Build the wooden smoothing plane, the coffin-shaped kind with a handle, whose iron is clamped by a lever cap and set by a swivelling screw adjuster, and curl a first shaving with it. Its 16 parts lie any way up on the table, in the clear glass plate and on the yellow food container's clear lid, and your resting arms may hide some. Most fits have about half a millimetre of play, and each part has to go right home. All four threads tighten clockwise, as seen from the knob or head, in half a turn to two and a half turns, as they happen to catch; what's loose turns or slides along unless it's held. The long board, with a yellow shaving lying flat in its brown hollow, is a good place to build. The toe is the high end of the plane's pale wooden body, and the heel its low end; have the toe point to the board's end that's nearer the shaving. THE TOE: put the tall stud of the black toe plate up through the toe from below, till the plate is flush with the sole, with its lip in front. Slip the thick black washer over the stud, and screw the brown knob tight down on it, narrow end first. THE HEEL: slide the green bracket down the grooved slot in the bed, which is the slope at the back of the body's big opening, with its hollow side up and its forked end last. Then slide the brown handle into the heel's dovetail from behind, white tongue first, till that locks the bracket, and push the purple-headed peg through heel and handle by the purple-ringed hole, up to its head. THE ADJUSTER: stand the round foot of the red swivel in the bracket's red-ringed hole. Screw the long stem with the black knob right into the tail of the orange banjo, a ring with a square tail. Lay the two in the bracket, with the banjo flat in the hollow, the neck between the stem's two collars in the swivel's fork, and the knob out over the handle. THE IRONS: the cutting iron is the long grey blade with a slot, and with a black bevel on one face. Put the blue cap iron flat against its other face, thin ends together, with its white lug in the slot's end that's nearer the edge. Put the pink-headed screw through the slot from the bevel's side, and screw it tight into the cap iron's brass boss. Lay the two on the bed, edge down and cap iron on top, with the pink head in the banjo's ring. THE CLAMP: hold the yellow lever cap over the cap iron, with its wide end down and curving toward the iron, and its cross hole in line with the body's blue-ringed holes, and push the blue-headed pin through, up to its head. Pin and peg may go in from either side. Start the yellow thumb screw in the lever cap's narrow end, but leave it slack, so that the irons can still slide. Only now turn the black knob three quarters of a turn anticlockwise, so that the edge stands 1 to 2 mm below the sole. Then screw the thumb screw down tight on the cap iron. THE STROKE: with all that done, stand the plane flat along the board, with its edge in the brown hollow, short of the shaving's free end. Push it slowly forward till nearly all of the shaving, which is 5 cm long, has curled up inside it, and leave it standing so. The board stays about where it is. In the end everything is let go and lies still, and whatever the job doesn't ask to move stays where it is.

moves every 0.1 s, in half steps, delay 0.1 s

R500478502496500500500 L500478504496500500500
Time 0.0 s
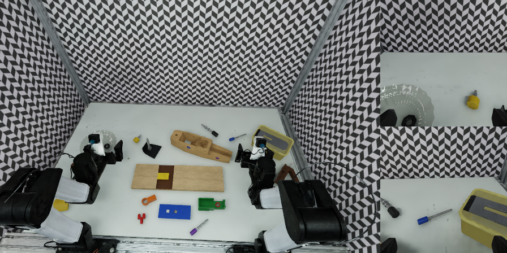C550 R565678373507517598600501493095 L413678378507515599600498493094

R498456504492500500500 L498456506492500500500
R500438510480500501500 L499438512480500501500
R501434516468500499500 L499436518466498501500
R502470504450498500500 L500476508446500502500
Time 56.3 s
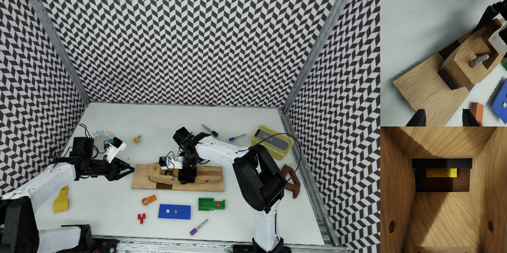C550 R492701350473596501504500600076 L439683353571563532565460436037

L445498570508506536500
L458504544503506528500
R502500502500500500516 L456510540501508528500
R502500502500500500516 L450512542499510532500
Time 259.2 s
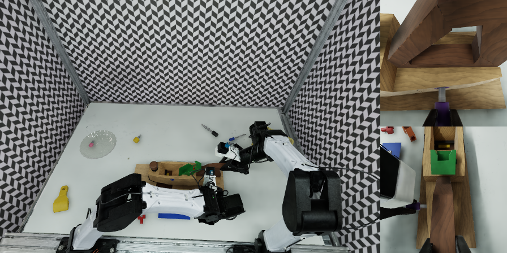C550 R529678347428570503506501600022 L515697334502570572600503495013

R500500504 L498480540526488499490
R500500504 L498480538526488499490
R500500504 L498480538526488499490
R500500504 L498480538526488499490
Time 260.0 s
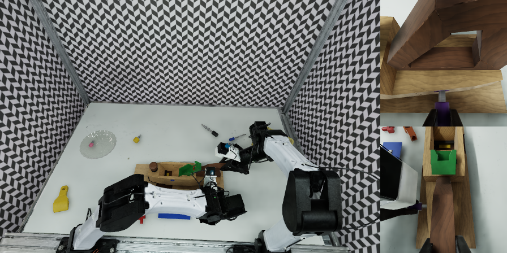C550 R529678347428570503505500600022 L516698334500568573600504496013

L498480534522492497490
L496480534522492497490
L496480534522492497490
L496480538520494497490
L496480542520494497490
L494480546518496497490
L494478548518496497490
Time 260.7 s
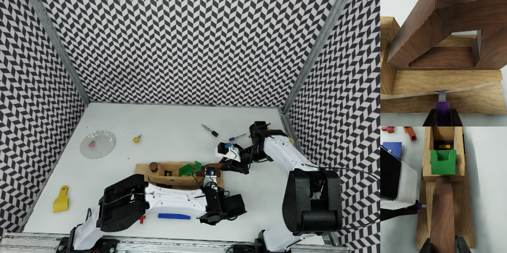C550 R529678347428570503505500600022 L516698334500568573600504496013

L494478550516498497490
L494478550516496495490
L494478548514498493490
L494478546512498493490
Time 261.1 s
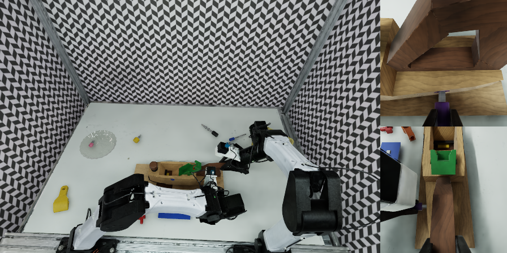C550 R529678347429570504506500600022 L515698335500568573600505495013

L496478546512496493490
L496478544512496495490
L496478542512496495490
L496478538512496495490
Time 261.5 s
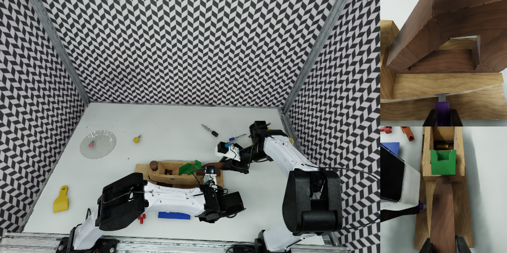C550 R529678348429570504506500600022 L515698336501568573600504494013

L494478536512496495490
L494478534512496495490
L493478532512496495490
L493478530512496495490
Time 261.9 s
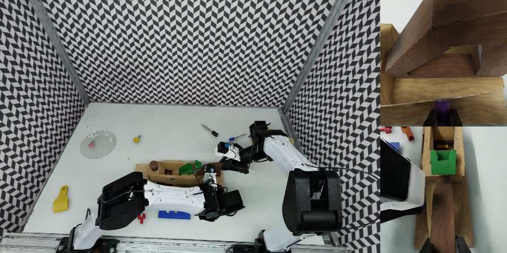C550 R529678348429570504506500600022 L516698337501568573600504494013

L493478530512496495490
L493478530512496495490
L493476532510498496490
L493476532508498496490
L493476532506498496490
L493474532506498496490
L493474530504500496490
L493474530
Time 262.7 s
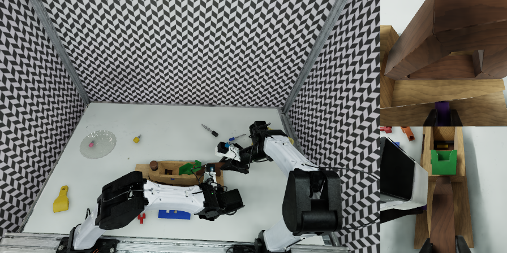C550 R529678348429570504506500600022 L516698338502568573600504494013

L493474530506498496490
L493474530506498498490
L493476530506498498490
L493474530506498498490
L493474530506498498490
L493474530506498498490
L493474530506498498490
L495480524506498498490
L497484520
L497488516504500498490
L499492512
L499492512502500498518
L499492512502500498518
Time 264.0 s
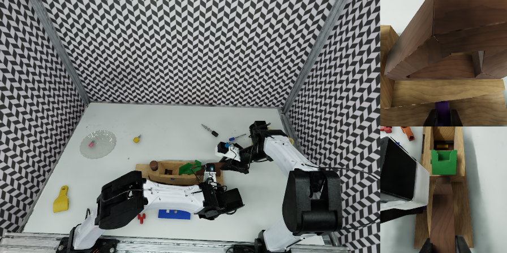C550 R529678348429570504506500600022 L516698338502569573600504494015

L499492512502500500515
L496492508
L494492508
L494492508
L496482496
L495472484
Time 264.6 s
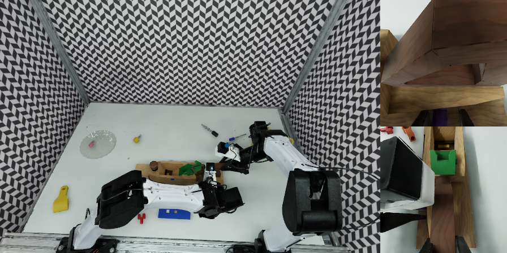C550 R529678347429570503506501600022 L516698338503569572600503494030

L495462474
L494452464
L499454468
L503456472
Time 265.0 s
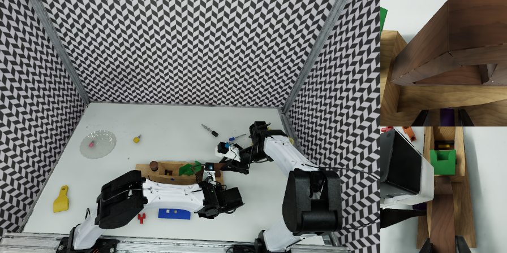C550 R529678347429570503506502600022 L514696338499569572600506495030

L507462474504502494500
L509468476504502494500
L511468477504504494500
L509470478502504496500
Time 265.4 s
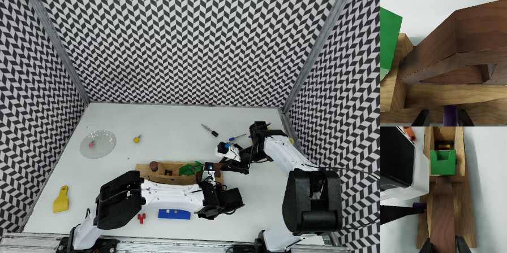C550 R529678347429570503506502600022 L514695337499568573600506496030

L509474482
L506482490
L502494496
hold
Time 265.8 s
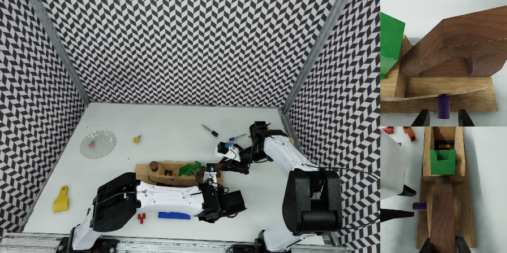C550 R529678347429570503506502600022 L515691335502568573600503494030

hold
hold
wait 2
L502496494
L501490486
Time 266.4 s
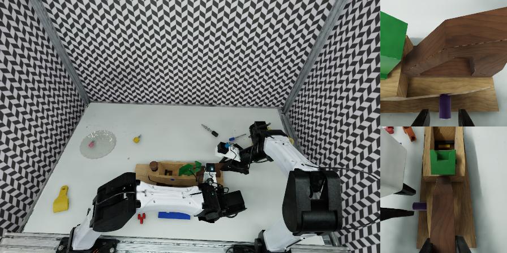C550 R529678347429570503506502600022 L515691335502568573600504495030

L499468470
L494446456
L492452464
R500500502500500500525 L469444483494494498500
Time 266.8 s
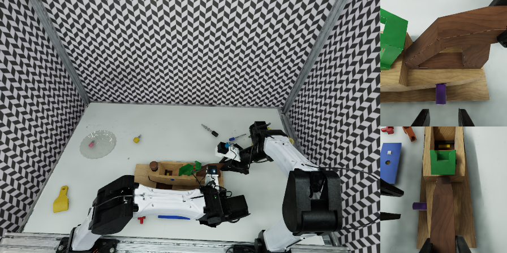C550 R529678347429570503506502600022 L517685329504568573600502493030

R500500502500500500525 L446442502488490499500
R500500504500500500521 L432436507482490499500
R509490518506504500500 L420446512476488497500
R515486521508504500500 L410466512470486497500
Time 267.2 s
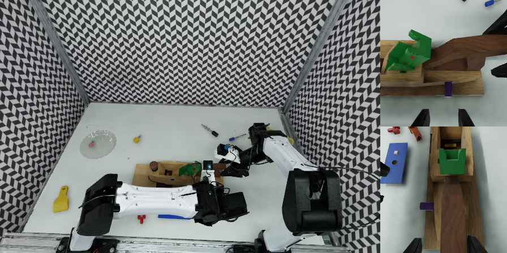C550 R528679344429570500505505600046 L510673329504570571600498497030

R519482521508504500500 L402486508466486499500
R515482521508504500500 L426510501470490503500
R527468523510504500500 L430512503470490501500
R537458522510504500500 L428512507470488497500
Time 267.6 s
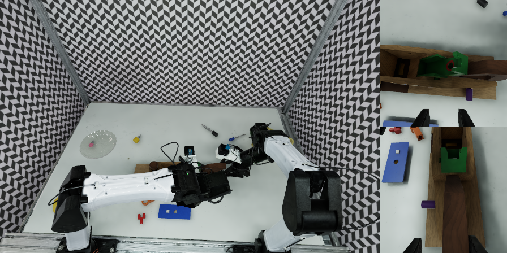C550 R530678344429570499504506600046 L498667332501577564600494505030

R547446522510504500500 L414506512468486495500
R535458518508502500500 L434504509474488495500
R529448523508500498500 L438500511474488495500
R525438533508500496500 L439504513474486495500
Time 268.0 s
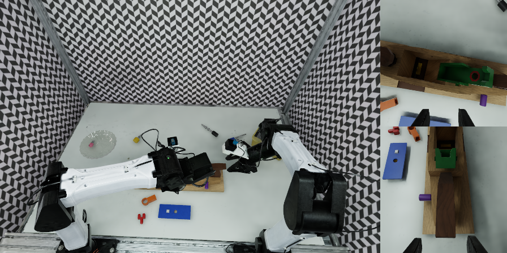C550 R535672345429570502505503600046 L487663336500582557598490514030

R530422545510504496500 L427502517470484493500
R528444535508504496500 L439504513476488495500
R507452530498506490500 L440498511478490493500
R487454533491508486500 L442498511478490493500
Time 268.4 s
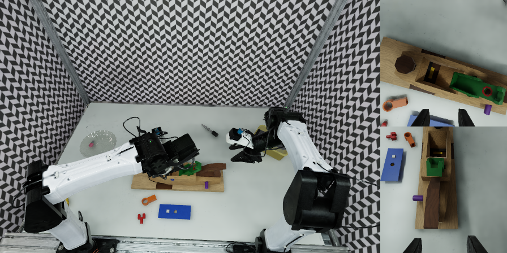C550 R537661351429570505505498600046 L477659342500586550596485526030

R478442547489512482500 L433496519476486491500
R482458537491512486500 L447500514480488495500
R479478525483518485500 L450494510482490491500
R471496517477524481500 L452486512481490489500
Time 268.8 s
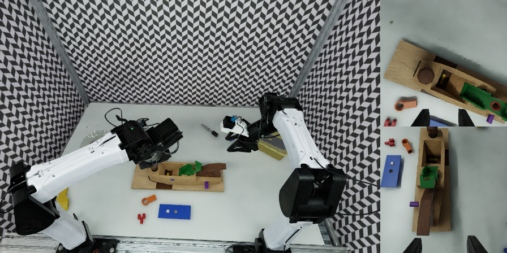C550 R532653355433574504507500600046 L467657346498589545592484537030

R457496522475524479500 L443474523483484485500
R471496525483522483500 L457478518487488487500
R475500523483526483500 L456480510487490487500
R473508519481528481500 L452482508487490487500
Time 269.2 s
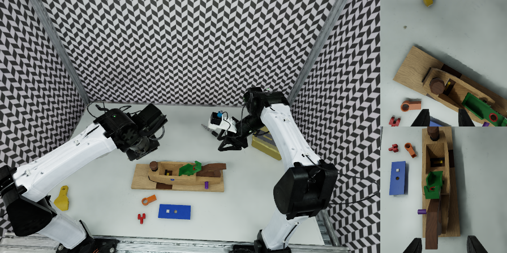C550 R524653355439579498512511599046 L458652350498591541586480547030

R461510522481530477500 L439476517487484483500
R469506521487524483500 L454482512489490486500
R471508521489526482488 L456482506491490484500
R469512519489530480488 L452486504489490484500
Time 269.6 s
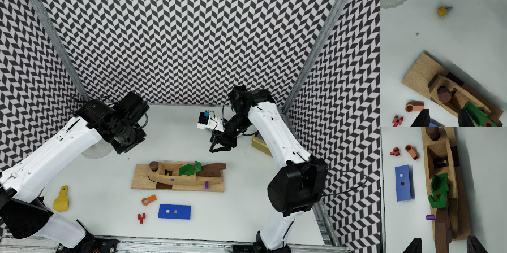C550 R517654353445583493520521596040 L448648354499592539579477556030

R459514518487532479493 L434482509489484482500
R465510520493526482500 L452486508493490484500
R467512521495528482500 L456492500493490484500
R463512522495532480500 L450500496493490482500
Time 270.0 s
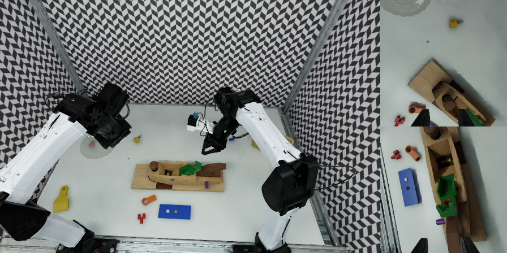C550 R511657351452587490530527591034 L437645356500592538571473565030

R453516518495534478500 L432504497491484482500
R461512522499526484500 L452508496491490486500
R463514520499530484500 L463534488489492486500
R457514520501534482500 L465556482487494487500
